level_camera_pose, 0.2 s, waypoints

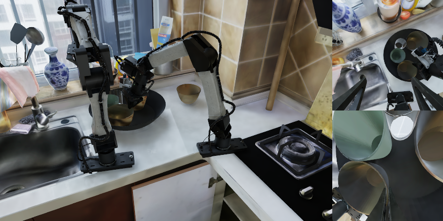R -165 613 1009, -38 92 7, 69 24 68, 5. L -317 395 994, -8 88 46, 100 5 7, 93. Camera 898, 0 53 85, 100 0 0
R459653502462592507569524568005 L421599498492588546600505507093

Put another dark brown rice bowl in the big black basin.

R459653502462592507569523569020 L421599498492588546600505507094
